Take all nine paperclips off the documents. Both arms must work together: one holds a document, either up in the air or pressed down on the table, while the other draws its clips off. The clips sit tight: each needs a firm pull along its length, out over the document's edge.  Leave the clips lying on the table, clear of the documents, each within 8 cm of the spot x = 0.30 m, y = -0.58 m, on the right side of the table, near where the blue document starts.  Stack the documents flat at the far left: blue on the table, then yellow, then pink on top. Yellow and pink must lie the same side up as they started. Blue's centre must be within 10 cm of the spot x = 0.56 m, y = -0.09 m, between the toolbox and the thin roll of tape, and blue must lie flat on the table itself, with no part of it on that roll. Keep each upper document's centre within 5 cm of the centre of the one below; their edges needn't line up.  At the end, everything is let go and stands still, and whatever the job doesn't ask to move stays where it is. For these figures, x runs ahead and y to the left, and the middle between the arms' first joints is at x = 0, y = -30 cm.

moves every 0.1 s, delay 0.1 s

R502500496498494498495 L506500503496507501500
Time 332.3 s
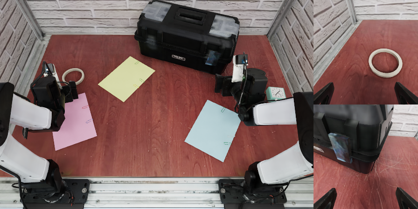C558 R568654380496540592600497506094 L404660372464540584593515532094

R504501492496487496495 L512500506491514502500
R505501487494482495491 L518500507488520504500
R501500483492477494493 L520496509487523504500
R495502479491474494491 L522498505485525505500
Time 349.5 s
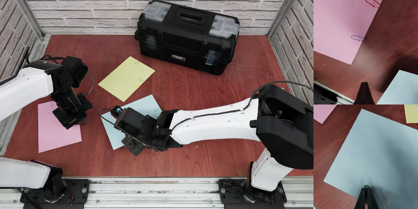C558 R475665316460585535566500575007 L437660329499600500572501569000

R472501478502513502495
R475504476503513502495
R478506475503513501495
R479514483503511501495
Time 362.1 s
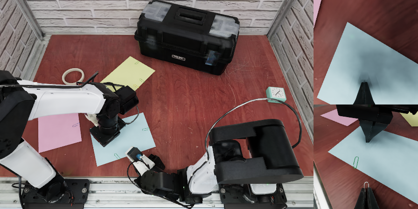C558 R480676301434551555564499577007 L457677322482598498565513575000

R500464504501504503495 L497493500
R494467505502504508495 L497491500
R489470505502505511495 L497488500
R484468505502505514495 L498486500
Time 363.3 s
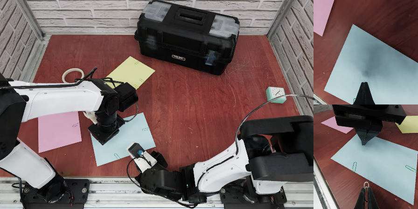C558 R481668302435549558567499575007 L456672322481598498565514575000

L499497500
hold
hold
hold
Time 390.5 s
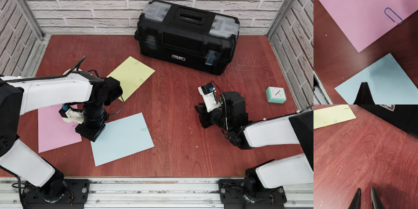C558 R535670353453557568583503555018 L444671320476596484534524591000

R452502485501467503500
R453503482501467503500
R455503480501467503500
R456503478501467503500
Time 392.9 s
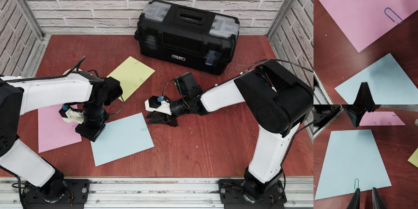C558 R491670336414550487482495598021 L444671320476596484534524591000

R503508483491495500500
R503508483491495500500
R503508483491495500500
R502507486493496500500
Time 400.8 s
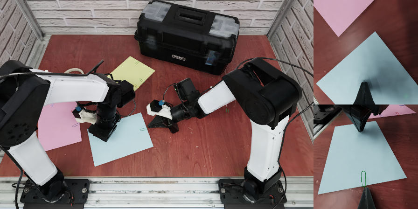C558 R493676334415549481482506598000 L452676322476595483535525590000

R529529500497506485500 L473546499503500510500
R519518498500501491500 L483548506506500505500
R514504496503496497500 L491536508506500502500
R511491494504492502500 L501524510506500498500
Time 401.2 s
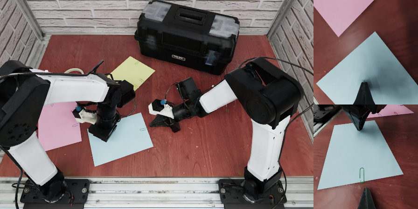C558 R495677334415549481480504598000 L452676322476595483535525590000

R509478493502494502500 L500509505503500499500
R505464494501496502500 L499494499501500499500
R501465496501497502500 L497493497
R496466501504497506500 L498492499
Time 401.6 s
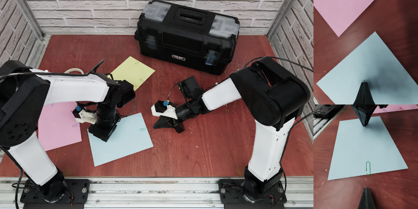C558 R499675332418553478479508597000 L452676322476595483535525590000

R493471505506497508500 L498489499
R491474507507497509500 L498486499
R490473508507497510500 L499484500
R490472509508497510500 L499485500
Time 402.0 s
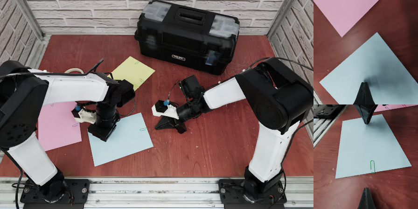C558 R500674331419555477479510597000 L452674322475595482535526590000

R490473508507497510500 L499489500
R492478506505497509500 L499492499
R495488502502498506500 L499494500
R498496500501499503500 L499494500
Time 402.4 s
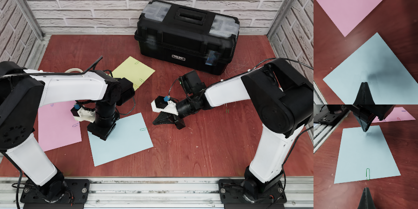C558 R497668333416550478476503597000 L452673322475595482535526590000

L499494501
L499495501
L499497500
R501502499
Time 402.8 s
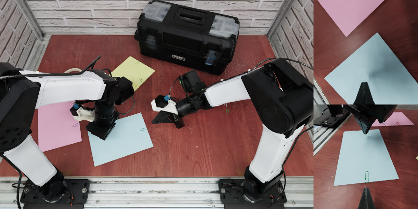C558 R497667333415548478476502597000 L452672322476596483535524590000

R501502499
R501502499
R501502499
R501502499
R501502499
R501502499
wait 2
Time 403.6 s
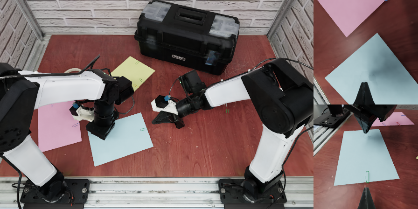C558 R497668333415548478476502597000 L452672322476596483535524590000

hold
R496502500500500499522 L491500499
R493503499500500500522 L484500498
R491504500500501500516 L480500497500499501500
R491504500 L482500497
R491506498 L485501498
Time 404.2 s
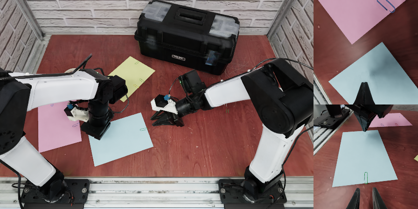C558 R496667333415548479477501597022 L447671322478596483533524591000

R492509498 L489501499
R492512497 L493502500
R493516497 L496502500
R493518497498500497500 L496502500
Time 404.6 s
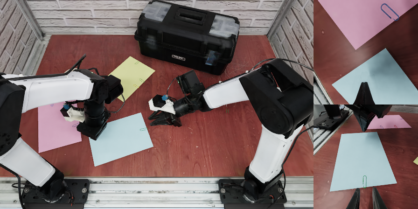C558 R494667333414547480477500597022 L445671321478596483534524591000

R494518497498500497500 L496502500
R495514498 L496502500
R496511498 L497502500
R497509498 L498501501
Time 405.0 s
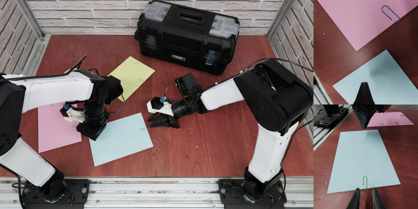C558 R493670333415548479477501597022 L445671321476596483534525591000

R497509498
R497509497
R497509497
R498508498
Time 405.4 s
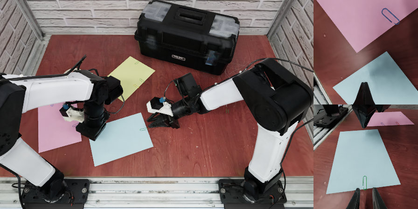C558 R493671333415548479477502597022 L444671321476595483534525591000

R499504500
hold
hold
hold
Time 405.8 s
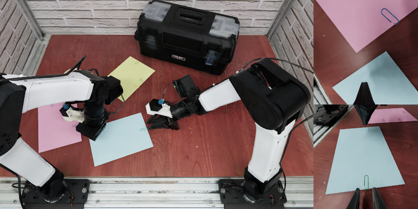C558 R492672333416549479477502597022 L444671321476596484534524591000

hold
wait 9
R491501497 L512502502
R484502495 L522503503
R480502495 L528504505
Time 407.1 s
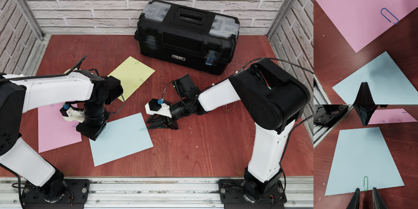C558 R490672331416549478476503597022 L445672321475595483535525590000

R488506500 L523501505
R496509504 L514500504501496498500
R501512506 L507499502500496498500
R502513504 L506499502500496499500
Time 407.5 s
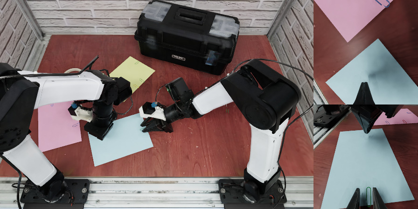C558 R487674330416549477475503597022 L450672322475595484536525590000

R502511503 L506499502500497499500
R504510502 L506499501
R506510500499502498500 L504499501
R507510499498502497500 L503500499
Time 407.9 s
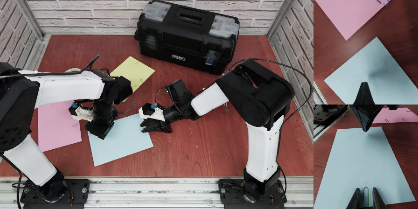C558 R486676331415548478476501597022 L451672323476596484534524591000

R509513497497502495494
R510515497497502494494
R511515497496502494490
R510515497497502494493
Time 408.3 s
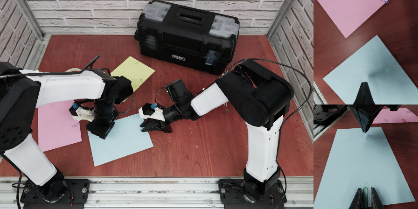C558 R486676331415548478475501597014 L451672323476596483533524591000

R510514497497503495500
R510514498497503495500
R510515498497503494500
R510515497497503494500
R509514496497502495500
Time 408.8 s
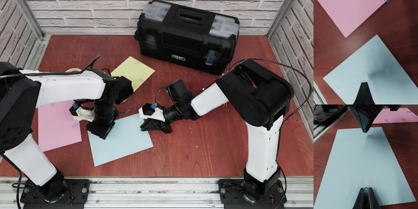C558 R486676331415548478475501597010 L451672323476596483533524591000

R508513496497502495500
R508513496497502495500
R508513496496502495500
R508513496496502495500
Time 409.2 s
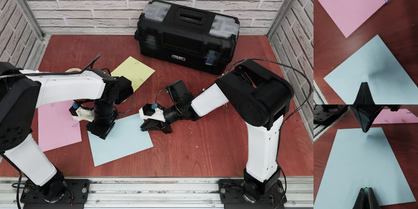C558 R486676331415548478475500597010 L451672323476596483533525591000

R508512496496502494500
R508512496496501494500
R508513496496501494500
R508512496496502494500
R508512496496502494500
R508512496496502494500
R508513496496501494500
R508513496496501494500
R508512496496502494500
R508512496496502494500
R508513496496502494500
R508513496496502494500
R508512496496502494500
R508512496496501494491
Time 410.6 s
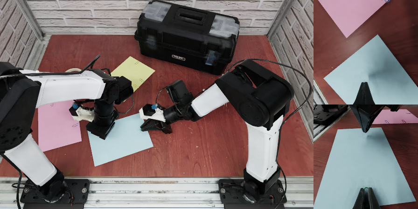C558 R486676331415548478475500597010 L451672323476596483533525591000

R508512496496501494491
R507512497496502494495
R507513497496502494495
R507513497496502494495
R507513497496502494495
R507513497496502494495
R505506498498501497495 L498504500
R502499500499500499495 L497508500
R502498500 L497513500
R502498500 L497519500
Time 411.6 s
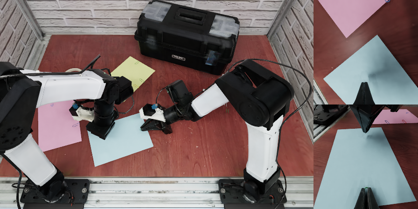C558 R487676331415547478475501597007 L451673323476596483533525591000

R502498500 L499520503502500499500
R502498500 L502518506503500497500
R502499500 L502520509505500497500
L501524511506500498500
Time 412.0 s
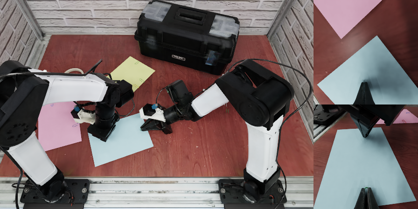C558 R487676331415547478475501597007 L451676322476595482533525591000

L499533513507500499500
L497542515508500499500
R510509501497503494495 L493546513508500501500
R518518503495506490495 L491550514509499502500
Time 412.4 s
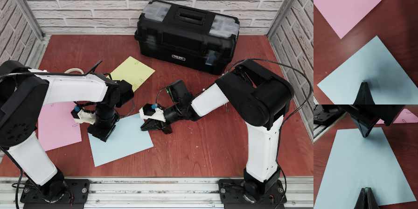C558 R487676331415548478475501597007 L451676322476595482533525591000

R525524504494509487495 L486548511507500504500
R532530505492511484495 L482548507506500506500
R537533506491513482495 L476546503504500509500
R541536508491515481495 L470545498503500511500
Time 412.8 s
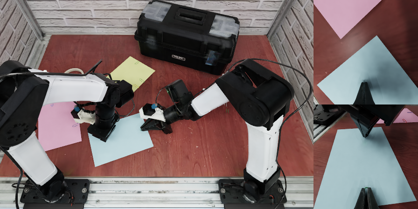C558 R487676331415548478475501597007 L451676322476595482533525591000

R544538508490516479495 L467544496502500513500
R546540509489517478495 L464544494501501514500
R549541509489517477495 L465544494501501514500
R551543510489518476495 L465544494501501514500
R550543509489518477495 L465544494501501514500
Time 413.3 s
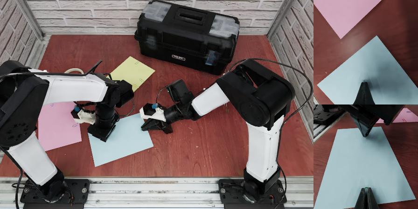C558 R487676331415548478475501597007 L451676322476595482533525591000

R549543509489518477495 L464544494501501514500
R549542509489517477495 L464544494501501514500
R536541501492512479495 L464544494501501514500
R521528496497504486495 L474546501503500510500
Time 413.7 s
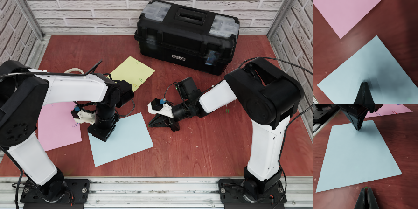C558 R494676335415550483483506598007 L451676322476595482533525591000

R512516496500500493495 L482548508506500505500
R508503495502495499495 L492536510506500502500
R506491492503491504495 L501523512506500498500
R503477492502493504495 L500508506504500498500
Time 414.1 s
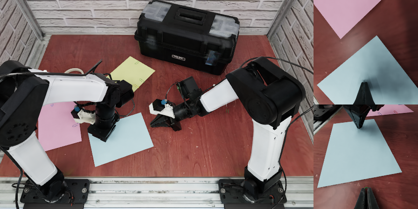C558 R496676335416550481480504598007 L451676322476595482533525591000

R499463494502495503495 L499494500501500499500
R495464498503496504495 L497493499
R489466504506496508495 L498491500
R485470509509496510495 L498489500
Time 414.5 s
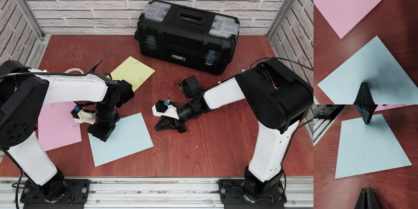C558 R500675330420555476479513597007 L451676322475595482533526591000

R484471511510497511495 L499487501
R483470514511497512495 L499485502
R482469515511497513495 L499486502
R483471514511497513495 L499489501
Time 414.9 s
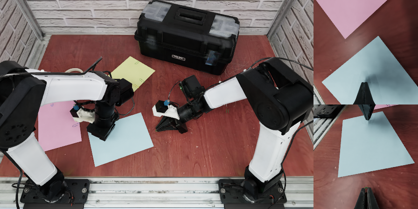C558 R500674331420555477480512597007 L451674322475595482533526591000

R486476510508497511495 L499492501
R490485505506497508495 L499494501
R493492502503498505495 L500494502
R496496500502499503495 L500495502
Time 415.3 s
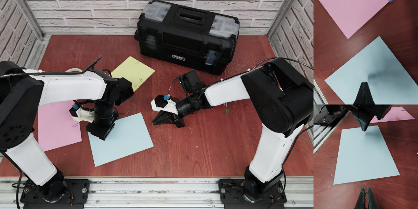C558 R497668334416549478477503597007 L451673322475595481533527591000

R498499500 L500495502
L500495502
R501502499 L499497501
R501502499
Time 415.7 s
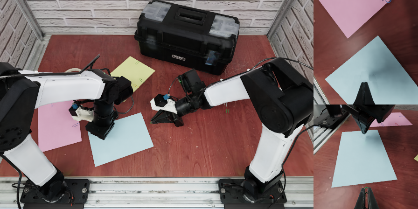C558 R496667334415548479476501597007 L451672322476596483534525591000

R502503498
R502502498
R501502498
R501502498
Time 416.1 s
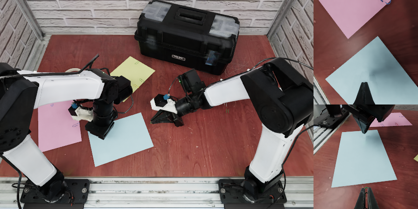C558 R496667334415548478476501597007 L451672322476596483533525591000

R502502498
R502502499
R501502500
hold
hold
